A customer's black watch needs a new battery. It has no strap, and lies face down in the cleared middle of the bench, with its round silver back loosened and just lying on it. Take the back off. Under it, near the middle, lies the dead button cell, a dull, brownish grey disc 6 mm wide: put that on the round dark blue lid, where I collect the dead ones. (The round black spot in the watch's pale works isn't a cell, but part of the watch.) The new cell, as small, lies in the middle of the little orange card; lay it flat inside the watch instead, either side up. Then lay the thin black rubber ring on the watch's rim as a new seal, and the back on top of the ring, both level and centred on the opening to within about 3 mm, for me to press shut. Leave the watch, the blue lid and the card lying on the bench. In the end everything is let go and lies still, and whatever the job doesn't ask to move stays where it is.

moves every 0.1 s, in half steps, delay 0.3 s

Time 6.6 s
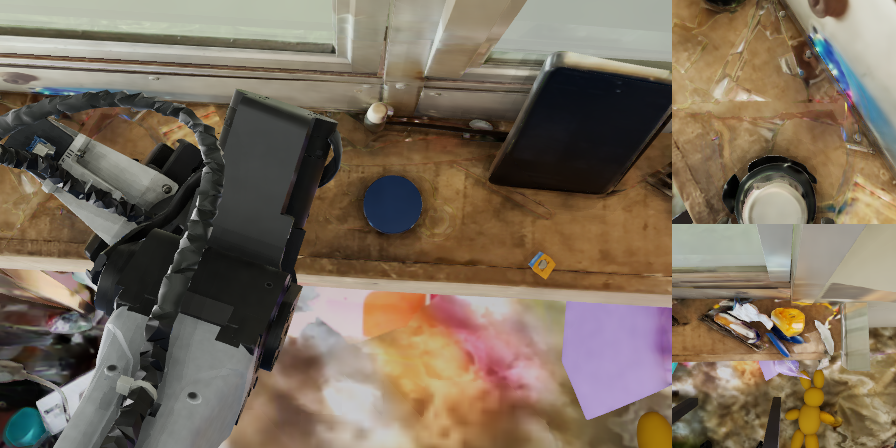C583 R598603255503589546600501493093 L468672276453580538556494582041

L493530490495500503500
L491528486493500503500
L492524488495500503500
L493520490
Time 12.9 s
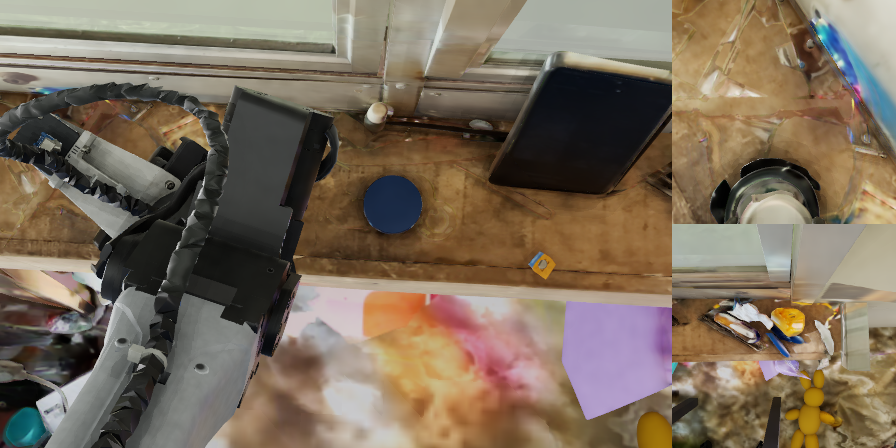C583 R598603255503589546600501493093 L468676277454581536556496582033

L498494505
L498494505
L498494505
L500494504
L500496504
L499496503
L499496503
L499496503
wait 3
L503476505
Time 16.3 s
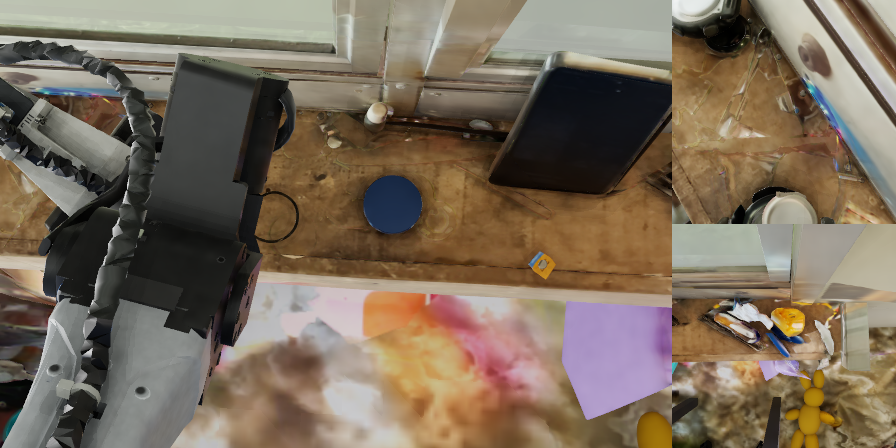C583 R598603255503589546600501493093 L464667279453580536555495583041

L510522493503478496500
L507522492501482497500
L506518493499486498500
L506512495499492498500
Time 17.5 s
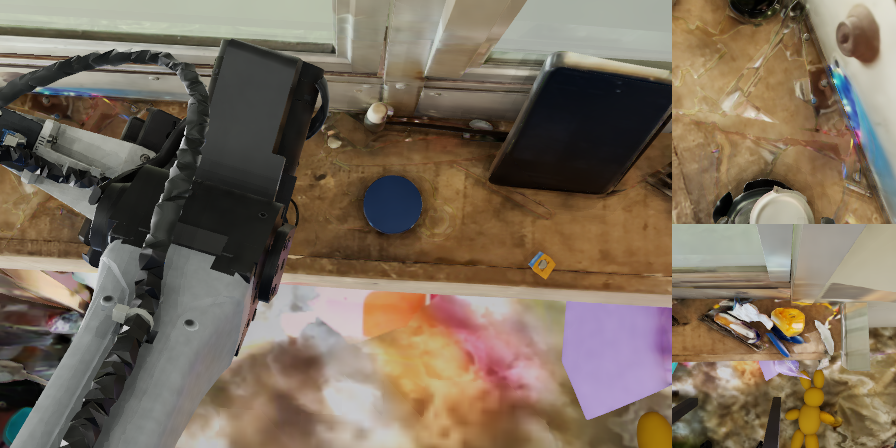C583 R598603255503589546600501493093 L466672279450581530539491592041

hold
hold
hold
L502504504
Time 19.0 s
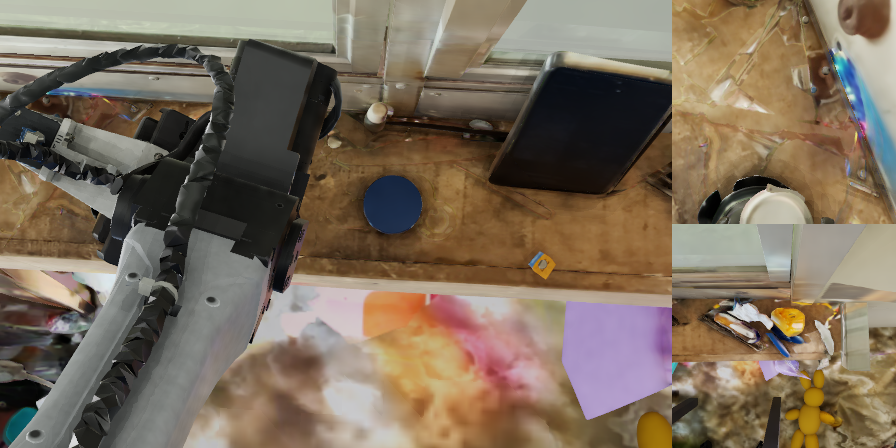C583 R598603255503589546600501493093 L467676279449581528539493592041

L498506496
L498506496
L498506496
L497506495
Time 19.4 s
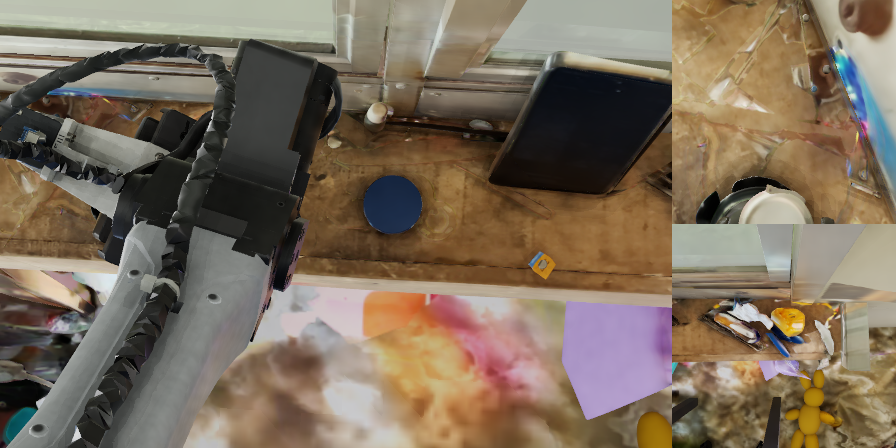C583 R598603255503589546600501493093 L467676279449581529539493592041

L498504496
L498502496
hold
hold
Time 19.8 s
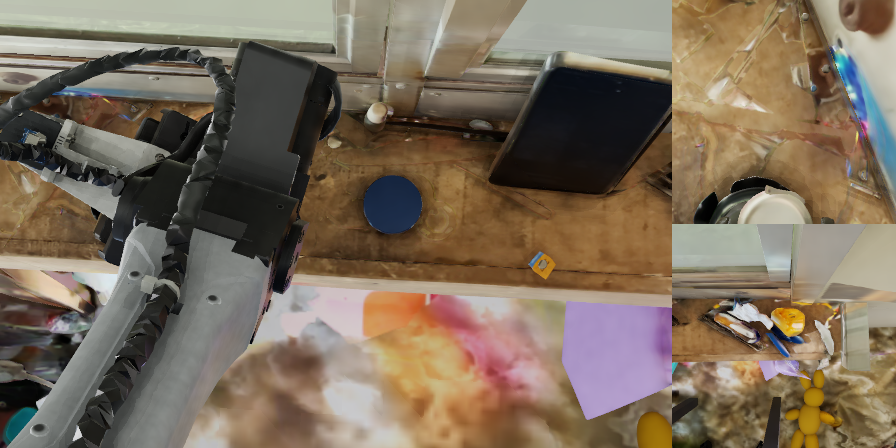C583 R598603255503589546600501493093 L467677279449581529539492592041

hold
L499504498
L499504498
L499504498
L501504497499500498494
L501504497499500498494
L501502497
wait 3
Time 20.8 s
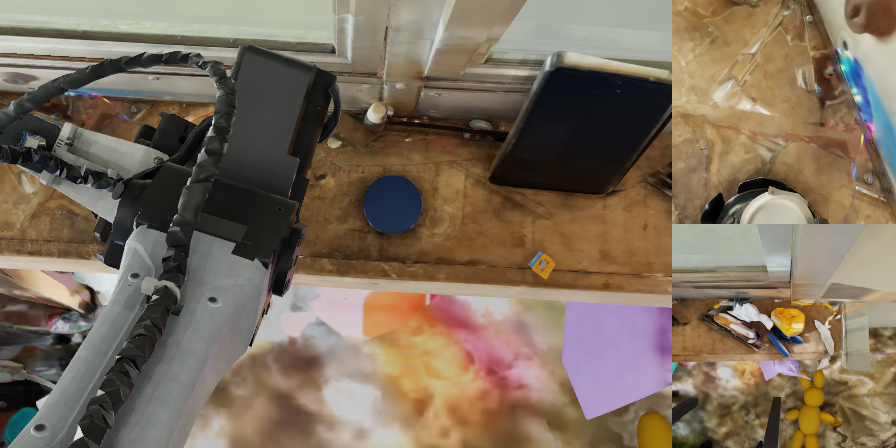C583 R598603255503589546600501493093 L466677279448581529539493592035

L503502501499500498493
L504502500499500498493
L503502501499500498495
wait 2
L504496505499500498506
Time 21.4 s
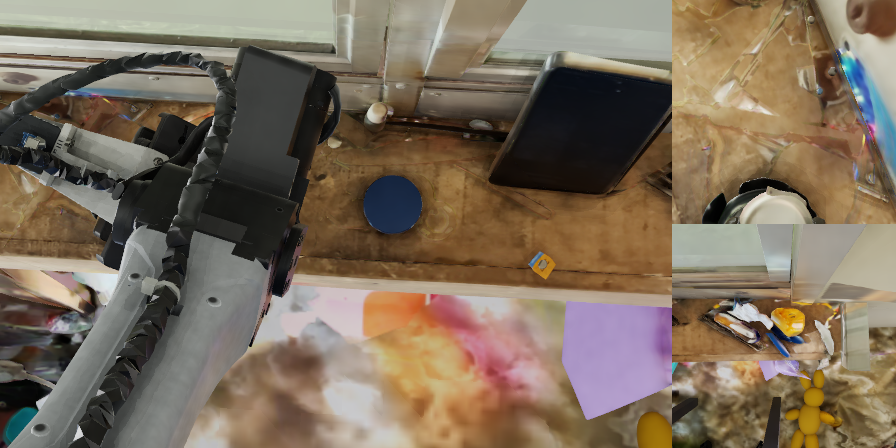C583 R598603255503589546600501493093 L466677279448580529539493592033

L504490509
L504490509
L504490509
L502490508
L500490509
L501490511
L501490511
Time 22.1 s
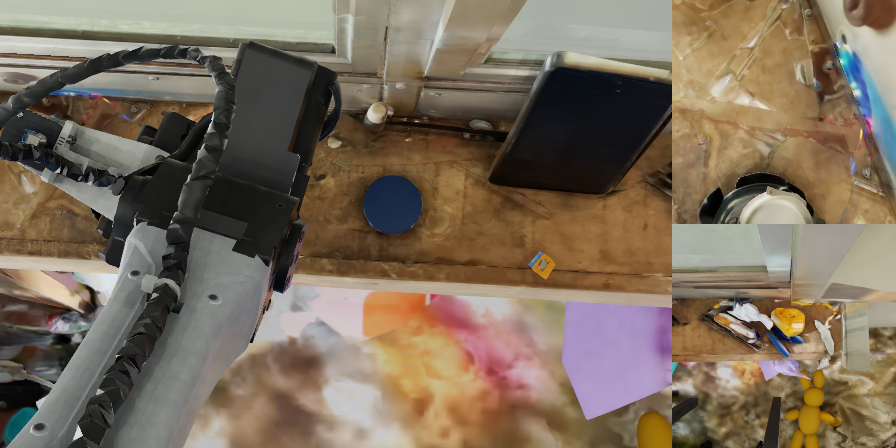C583 R598603255503589546600501493093 L467677279449582528539493592033

L498490510
L496492506
L495494503
L496494502
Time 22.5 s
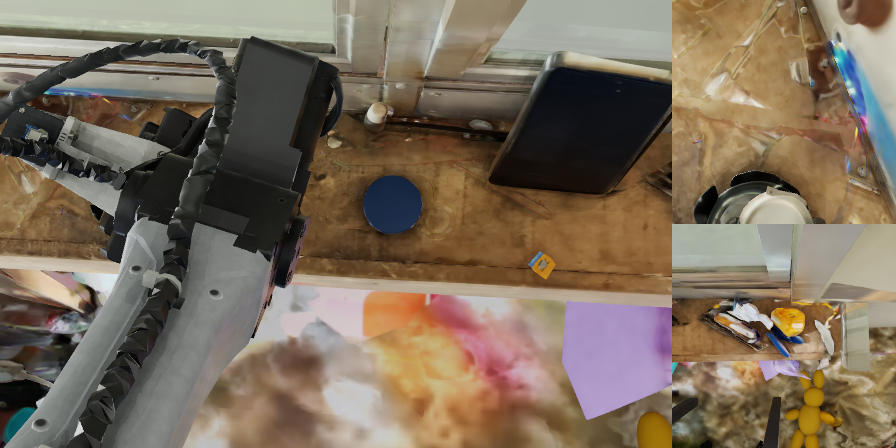C583 R598603255503589546600501493093 L467677280450582528540493592033

L496494502
L496494502
L496496502
L496496502
L498496501
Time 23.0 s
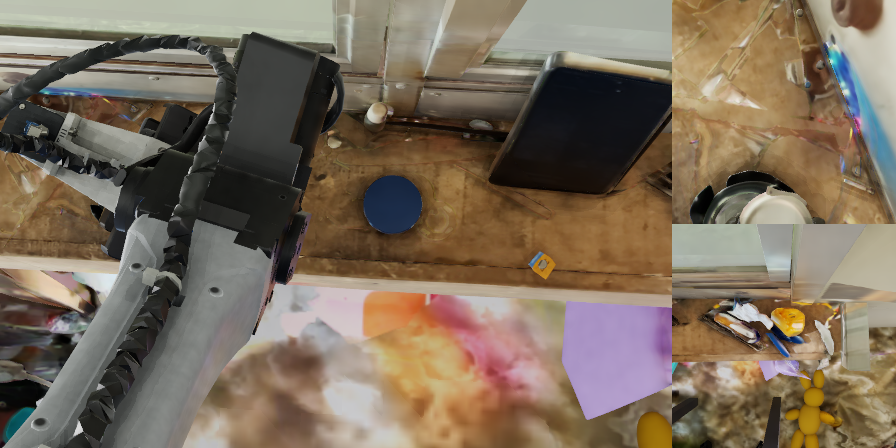C583 R598603255503589546600501493093 L467676280450582528539493592033

hold
hold
hold
hold
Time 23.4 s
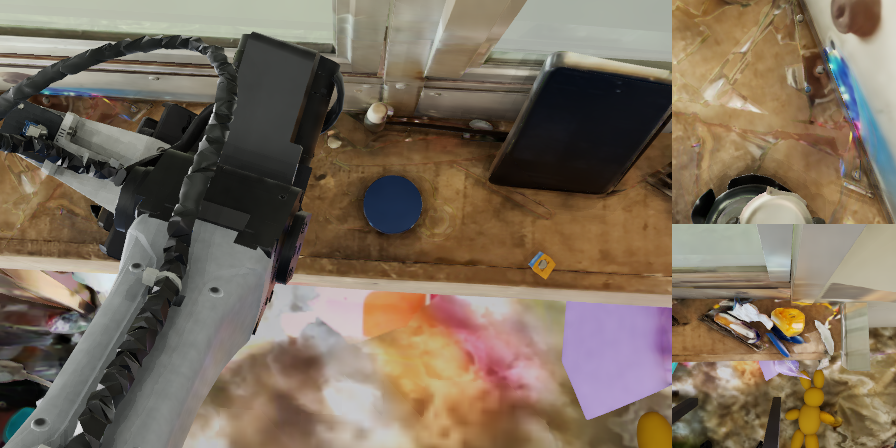C583 R598603255503589546600501493093 L467676280449581528539493592033

L497478504502500499500
L492458506504500498500
L482458500502512499500
L470466492500526500500
L465482486496540502500
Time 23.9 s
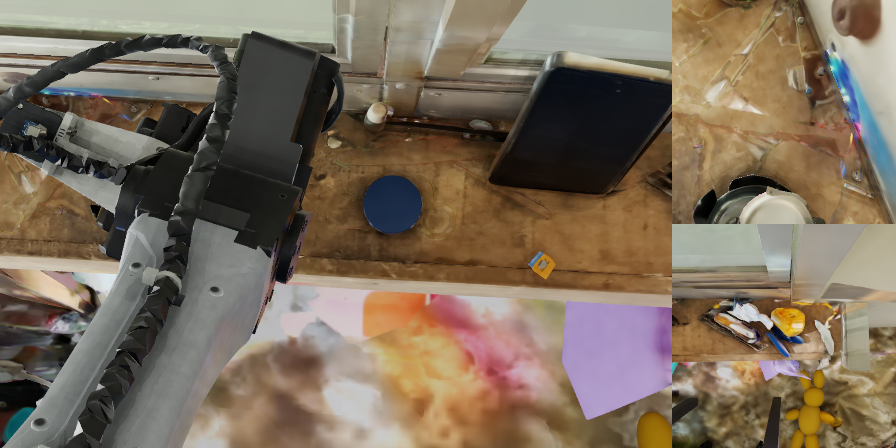C583 R598603255503589546600501493093 L467675280449581528539493592033

L472500487492550502500
L484502499494556501500
L488500508497560499500
L490500511499562498500
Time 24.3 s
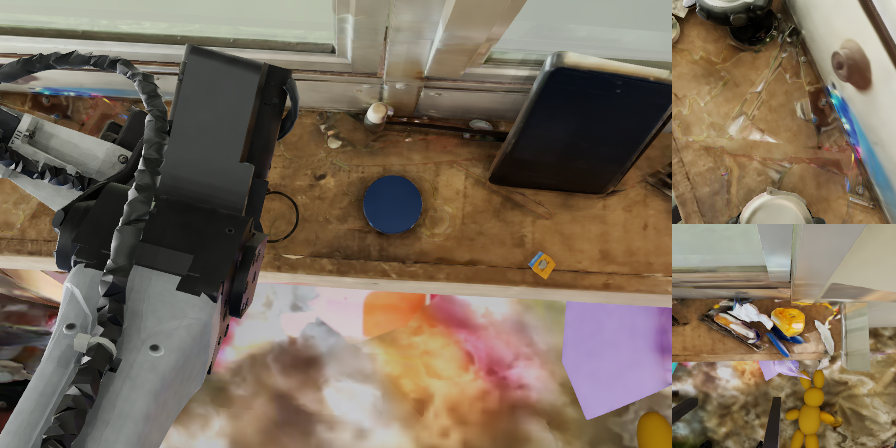C583 R598603255503589546600501493093 L461670278450580533547493588033

L491498513501564497500
L494500516502564499500
L497500517502566499500
L501502517504566498500
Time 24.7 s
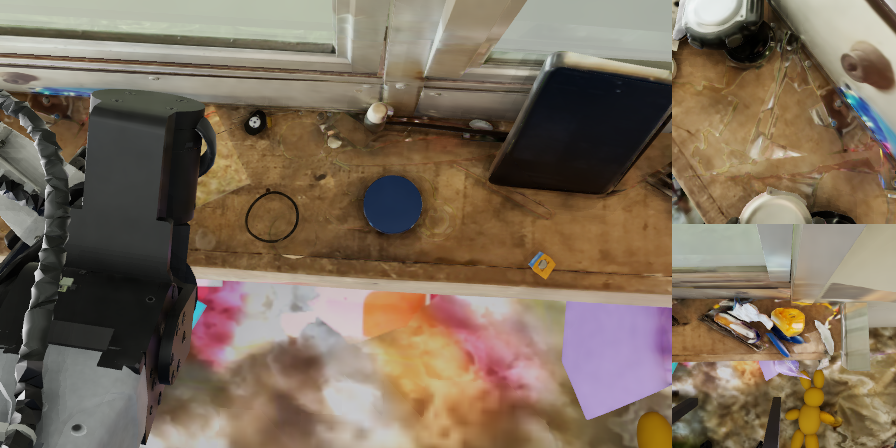C583 R598603255503589546600501493093 L456671276458582540566497575033

L501502517504568498500
L506504517506568499500
L508504518506568499500
L513504518508568498500
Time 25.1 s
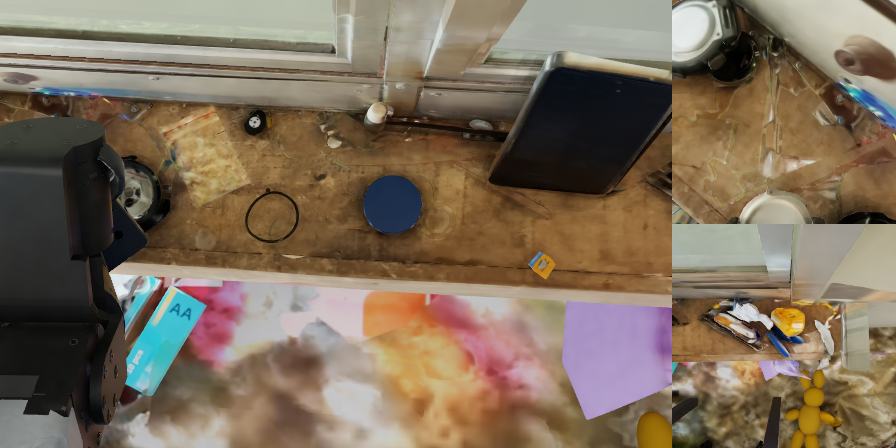C583 R598603255503589546600501493093 L452672275469583546582500557033

L516502519508568498500
L517504518508570498500
L521508517508570498500
L522514514508564498500
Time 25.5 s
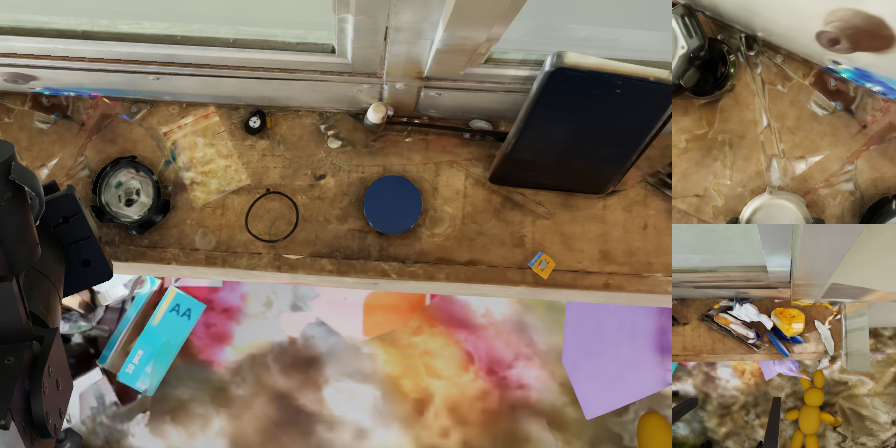C583 R598603255503589546600501493093 L450674275482585550594500534033

L522516514508556498500
L521510517510546498500
L518510516512534497500
L517508517512524497500
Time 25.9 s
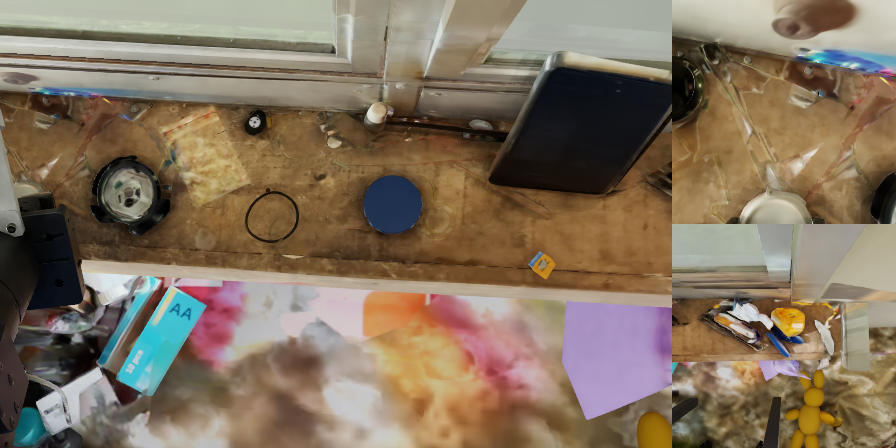C583 R598603255503589546600501493093 L449676275494585552600501510033

L517510517514516496500
L515508513511512495500
L514504511511510495500
L513500509509510496500
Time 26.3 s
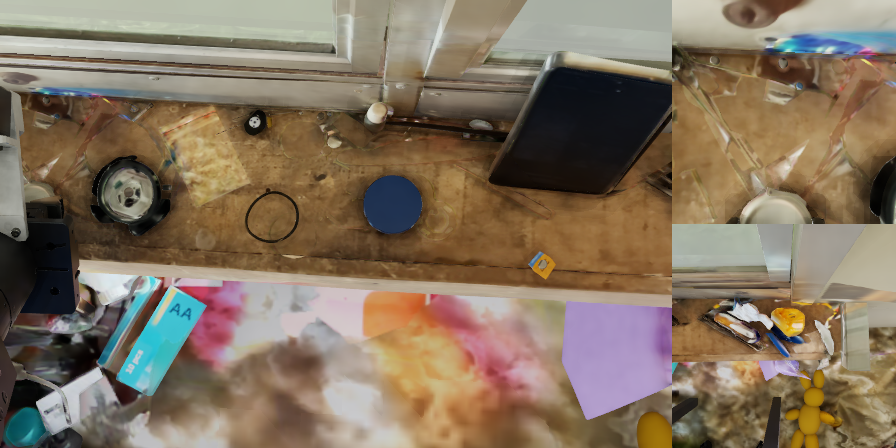C583 R598603255503589546600501493093 L450679275500586552600501498033

L515500508508510494500
L514502507508510494500
L514500507508510494500
L513502505506508495500
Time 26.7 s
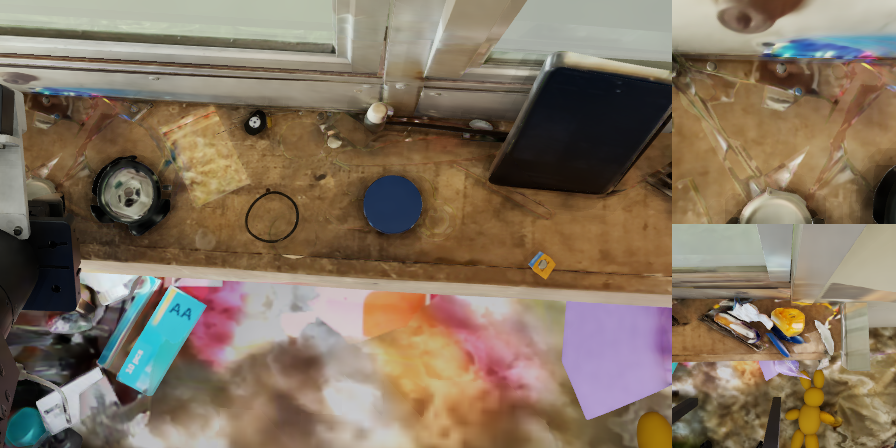C583 R598603255503589546600501493093 L450680276501585553600501497033

L510502502505506496500
L505502502
hold
hold
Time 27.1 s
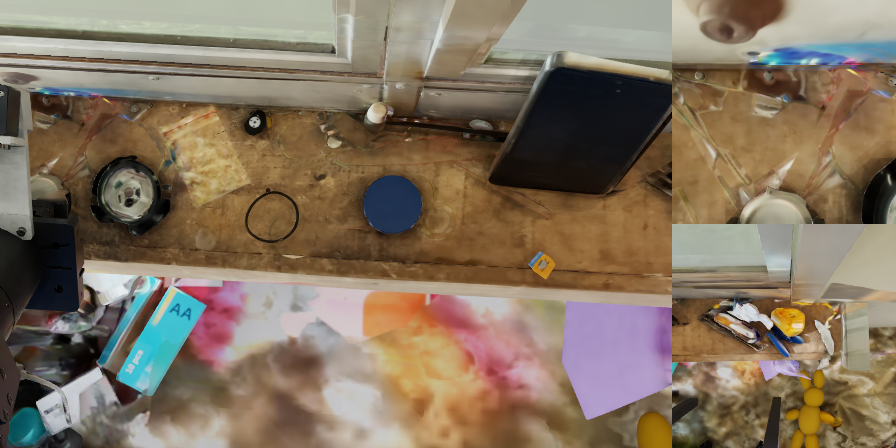C583 R598603255503589546600501493093 L452680277504583555600500494033

hold
L500502496
hold
hold
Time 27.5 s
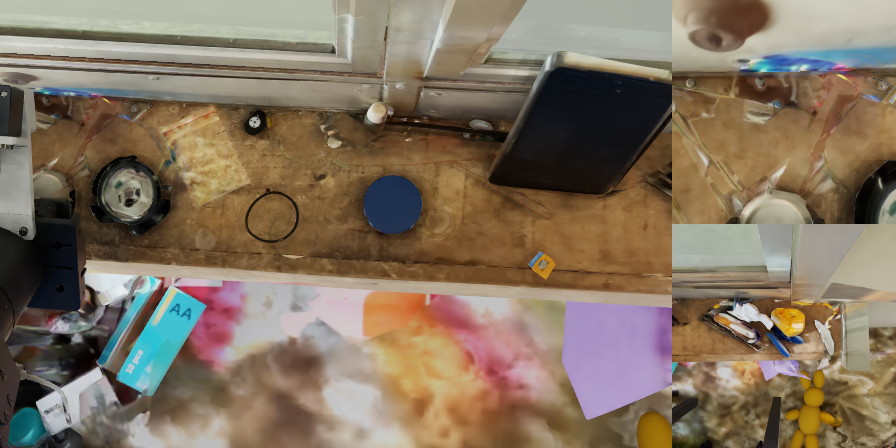C583 R598603255503589546600501493093 L452679277505582557600499492033

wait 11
L499502498498500501514
L499502498498500501507
hold
hold
hold
hold
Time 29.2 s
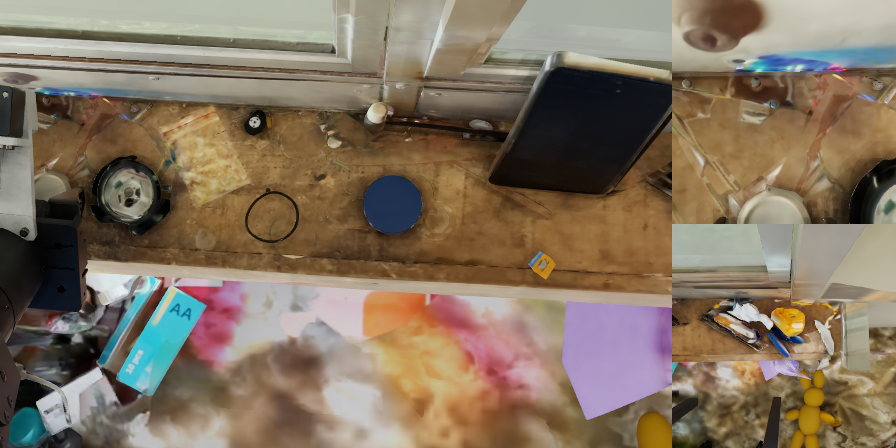C583 R598603255503589546600501493093 L452679277506582557600498492042

hold
L499480503
L499460507
L517440503498502501500
L534420506501504502500
L551426514505506502471
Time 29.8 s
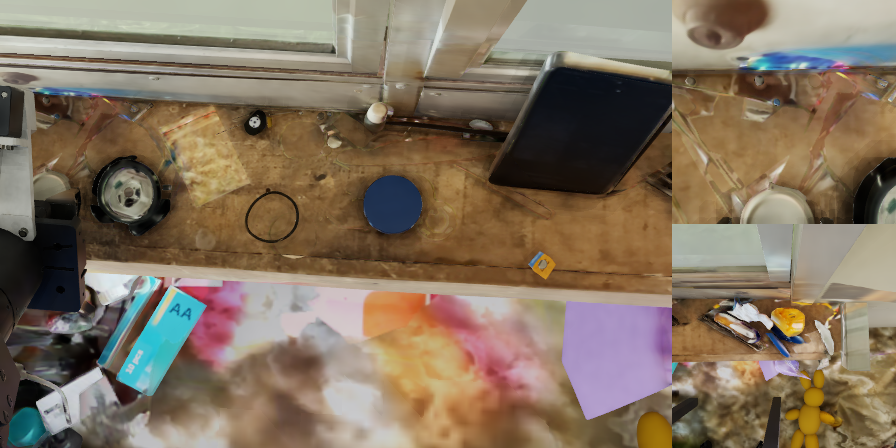C583 R598603255503589546600501493093 L452679276505583555600498493040

L557444518504506500471
L551466516504502500484
L535474519506498499500
L528472527511498499500
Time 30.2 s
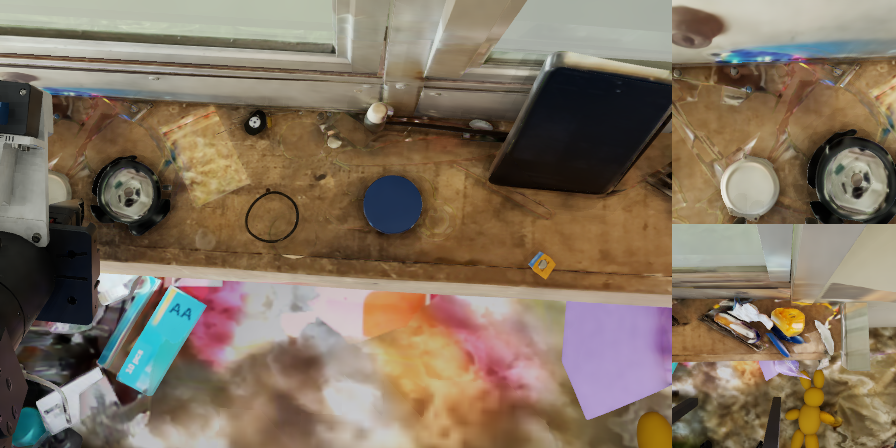C583 R598603255503589546600501493093 L457673274506586551599499490020

L522474532515498500500
L522476534515500500500
L522478532515500500500
L520480533515500500500
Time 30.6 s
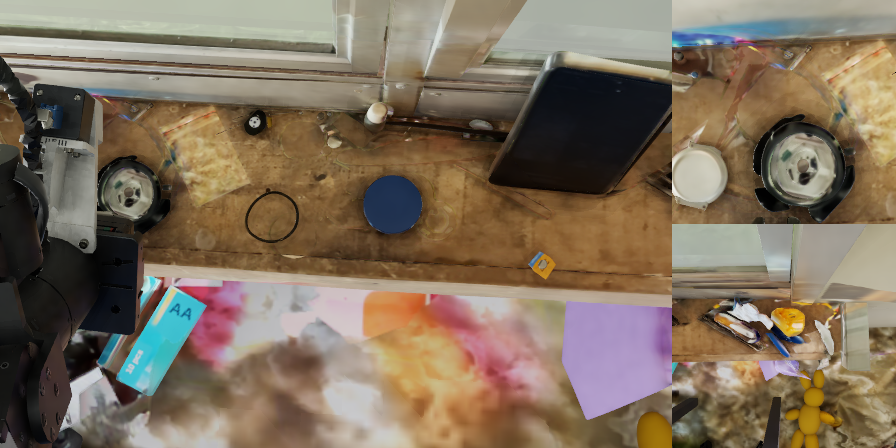C583 R598603255503589546600501493093 L463673272506589546599499488012

L514486531514500498500
L508490532514500498500
L506494532513502499500
L506490532514502498500
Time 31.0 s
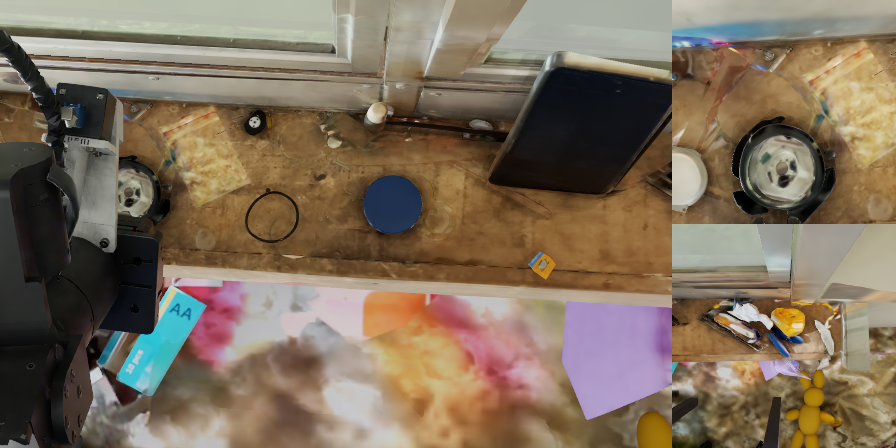C583 R598603255503589546600501493093 L466674272506589545599499488012

L506486532515502500500
L506480532517502499500
L506480532517502499500
L506480532515502500500
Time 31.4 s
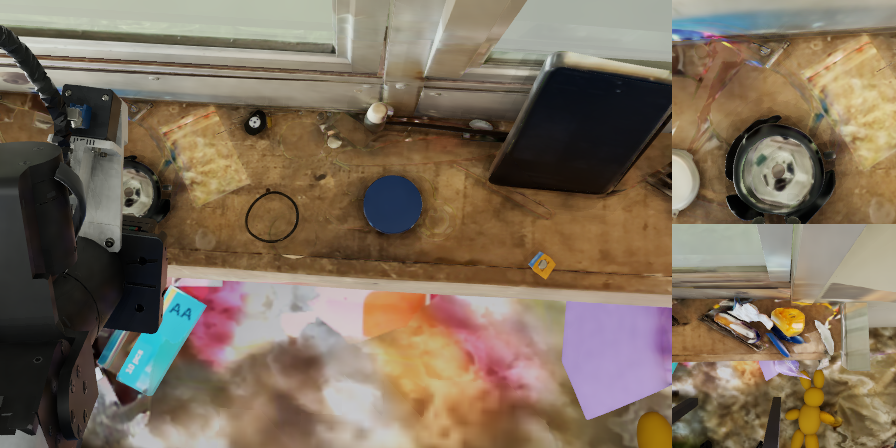C583 R598603255503589546600501493093 L466675272506589544599499488012

L506480532515502500500
L507480530514502498500
L505484524511500499500
L504488518508500498500
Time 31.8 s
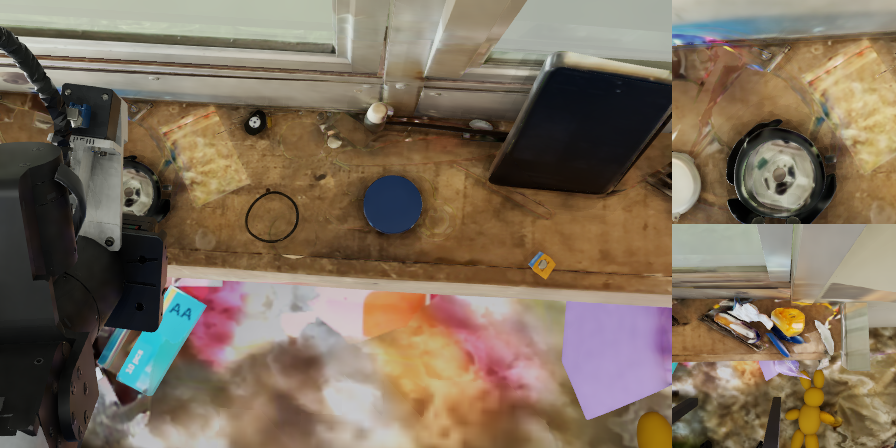C583 R598603255503589546600501493093 L466675272506589546599499488012

L503490512
L501494506
L502496504
L502496504
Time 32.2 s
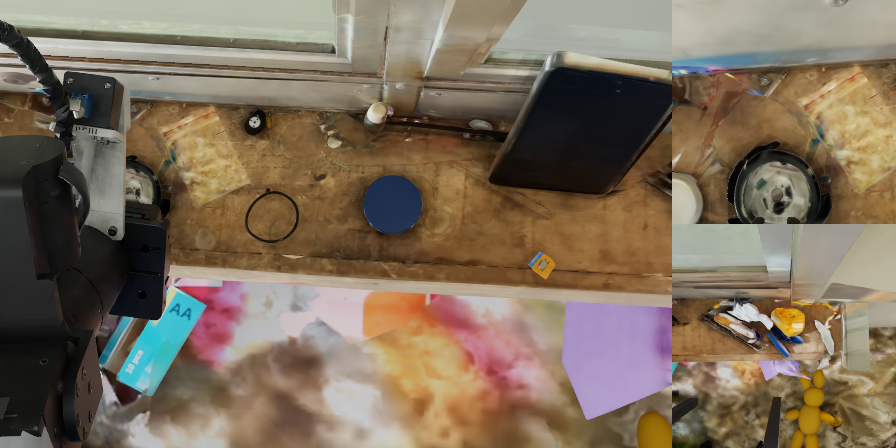C583 R598603255503589546600501493093 L467674275506586550599500487012

L501496502
hold
hold
hold
hold
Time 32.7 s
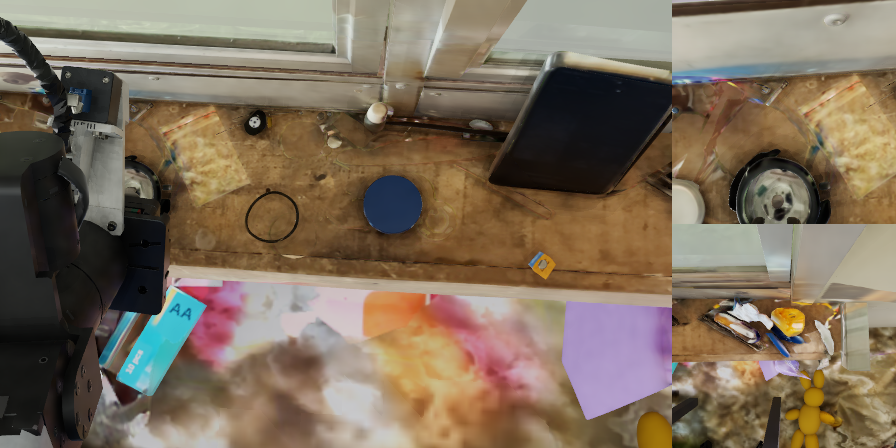C583 R598603255503589546600501493093 L467673276507586551599500488012

L498504505502500499500
L500508513504500500500
L500514515
L500520513
L500516509
L500516504500500500500
L500518500
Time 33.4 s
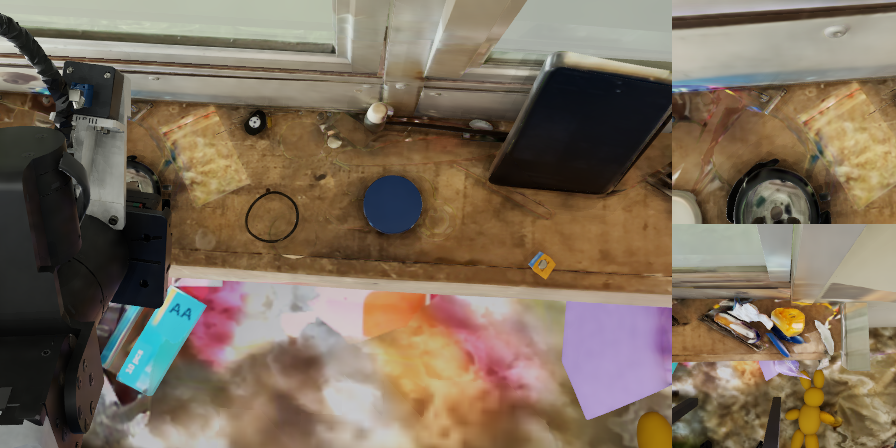C583 R598603255503589546600501493093 L467674277507585552599500487012

L500522496496500500500
L500522491
L500518491
L500514491
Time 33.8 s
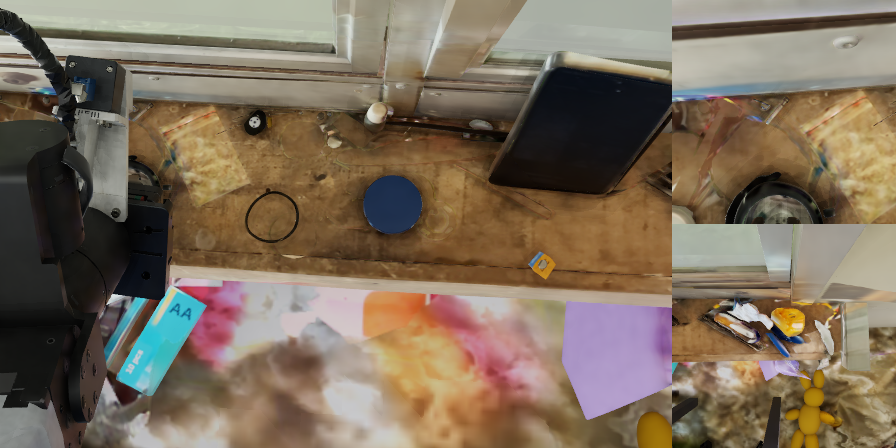C583 R598603255503589546600501493093 L467675278507585552599500487012

L500514491
L501514488
L501516488
L501516488
